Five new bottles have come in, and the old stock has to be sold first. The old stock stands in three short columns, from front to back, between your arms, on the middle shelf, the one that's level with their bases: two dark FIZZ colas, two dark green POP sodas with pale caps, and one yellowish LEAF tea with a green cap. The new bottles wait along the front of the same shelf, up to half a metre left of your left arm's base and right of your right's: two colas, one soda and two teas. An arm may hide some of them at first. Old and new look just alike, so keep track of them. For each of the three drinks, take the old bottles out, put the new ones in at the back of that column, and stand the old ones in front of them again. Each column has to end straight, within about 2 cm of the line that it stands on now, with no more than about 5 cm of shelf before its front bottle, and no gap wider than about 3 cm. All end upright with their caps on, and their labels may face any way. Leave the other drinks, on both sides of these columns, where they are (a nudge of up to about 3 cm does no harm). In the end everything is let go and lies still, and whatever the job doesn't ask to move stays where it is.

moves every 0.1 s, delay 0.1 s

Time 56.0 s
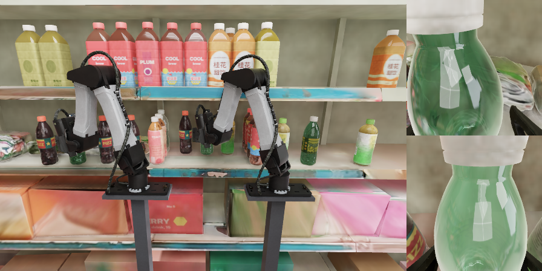C515 R508570511505518598600500495086 L366568482462517591592500538086

hold
L506501493500502500500
L511501486500505500500
L511501472500505499500
L509499460501504499500
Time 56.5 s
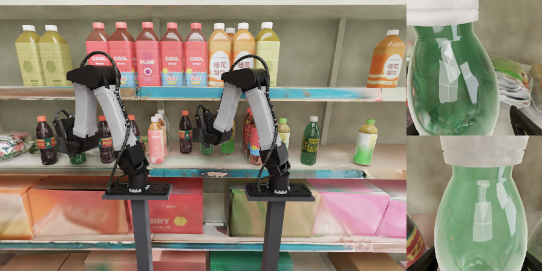C515 R508570511505518598600500495086 L368570479465517592593500536086

L498495456501501499500
L489492458501500499500
L474491467501497498500
L460489474501495498500
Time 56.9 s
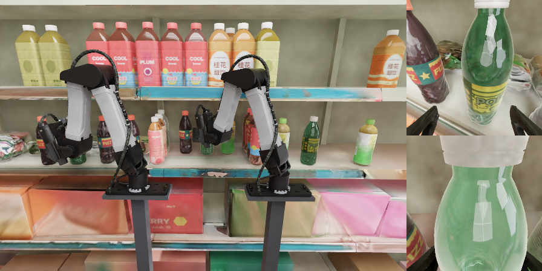C515 R508570511505518598600500495086 L363569465461517591592498539086

L452488486500494499500
L451494492500494497500
L461497498500496497500
L468496501500497498500
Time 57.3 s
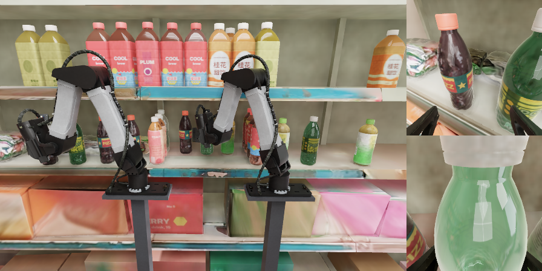C515 R508570511505518598600500495086 L348565463458514590591503542086

L481497501500497498500
L489499499500497497500
L494501498500497496500
L495502498500497496500
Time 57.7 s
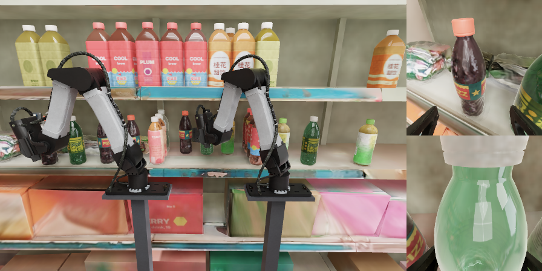C515 R508570511505518598600500495086 L345564463457514589590504543086

L495501498500497496500
L495501498500498496500
L496500499500498497500
L496499499
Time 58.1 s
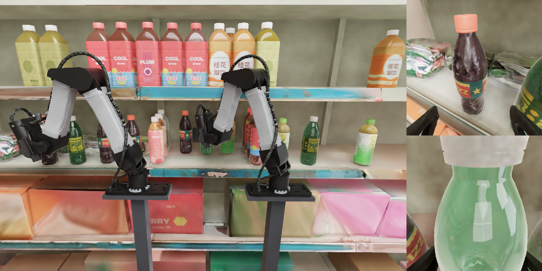C515 R508570511505518598600500495086 L344564462456515588590502544086

L498499499
L499498500
L500498500
L500498500
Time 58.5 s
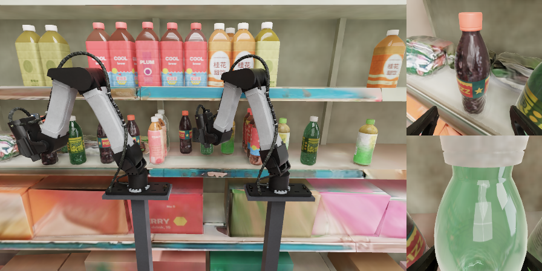C515 R508570511505518598600500495086 L343565462455516588589500545086

L500497500
L500497500
L500497500
L500498500
L500498500
L500498500
R506506488496502499500 L492503506500500500500
R511512475492504499500 L484508512500500498500
R523514452487505497500 L478512523
R530513433484504497500 L477519531499500495500
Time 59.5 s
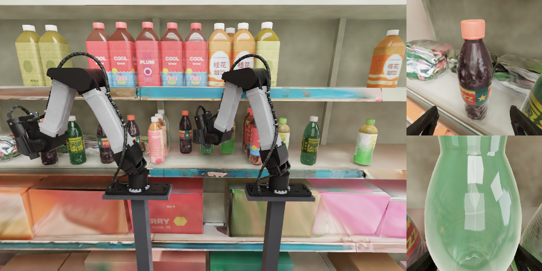C515 R510573506507524597600497494086 L339563466456515589590502544086

R546510422480503497500 L481520533499500494500
R561512421476503496500 L483516532499500496500
R574515424475503494500 L489513524499500497500
R579519427474503492500 L493513517499501497500
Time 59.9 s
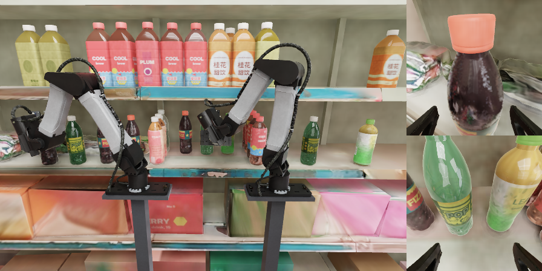C515 R522568483505540592600501494086 L334565478459515590591502541086

R577523432474499488500 L496513508499500497460
R576525436473495485500 L497513502500499497460
R570522448476492485500 L499514500500499496460
R564521459478490486500 L499514500500499496460
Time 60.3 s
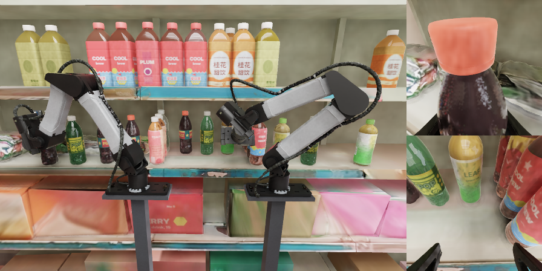C515 R541566466501554584600502498086 L334565480460515590591502541062

R558517474483492488500 L499509500500499498460
R548513483487491489500 L498504501500500500460
R537507490493491491500 L498485502501501506490
R527500496499491493500 L497466503502502512490
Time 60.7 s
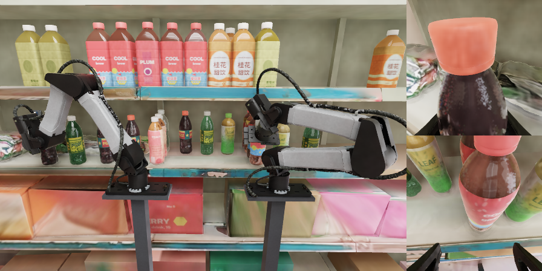C515 R563566461511561578599498488086 L334565480459515590591502541062

R519496502504490493500 L507465491500501511490
R515493507507490494500 L517465479498501510490
R515488516512488492500 L536463462495498507490
R516483524518487491500 L548461449494495506490
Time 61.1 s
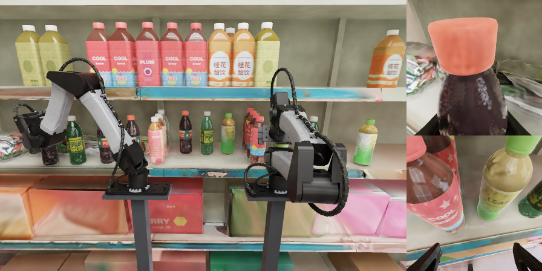C515 R576564460521558579598493479086 L338564476459520589591500542062

R529476528524487487500 L560462448493493506490
R540471530528487484500 L566466456492492507490
R552475520528490485500 L574476473492492504490
R554477512527490485500 L579486485492491500490
